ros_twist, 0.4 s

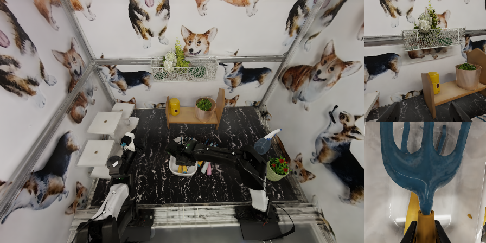R 261 39 87, 36 -1 -93, -7 -100 -2, 21. L 312 258 285, 91 -35 23, -34 -93 -10, 56. Camera -114 66 872, 64 -2 -76, -3 -100 0

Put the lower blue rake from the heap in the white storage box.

right_twist: {linear: {x: -0.001, y: -0.008, z: -0.118}, angular: {x: -0.05, y: 0.01, z: 0.06}}
right_gripper: {position: 0.000}
left_twist: {linear: {x: 0.000, y: 0.000, z: 0.000}, angular: {x: 0.00, y: 0.00, z: 0.00}}
left_gripper: {position: 0.056}
